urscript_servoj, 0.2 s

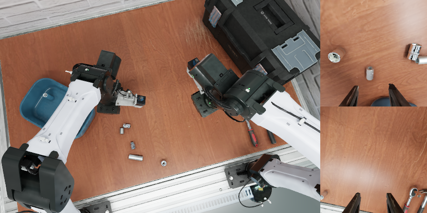R joints 30 83 72 -65 4 14, 266 -167 165, 23 5 -97, 26 -97 1, 40. L joints -29 121 94 -64 1 80, 348 110 53, -3 -1 -100, -94 35 3, 40. Camera 153 -1 768, 20 -6 -98, -25 -97 0
servoj([0.5164, 1.4502, 1.2515, -1.1337, 0.0756, 0.2399]) # right
rq_move(139) # right
servoj([-0.5060, 2.1152, 1.6480, -1.1211, 0.0181, 1.3979]) # left
rq_move(138) # left

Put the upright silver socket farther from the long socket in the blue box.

rq_move(136) # right
servoj([-0.5102, 2.1572, 1.6009, -1.0175, -0.0096, 1.4113]) # left
rq_move(134) # left
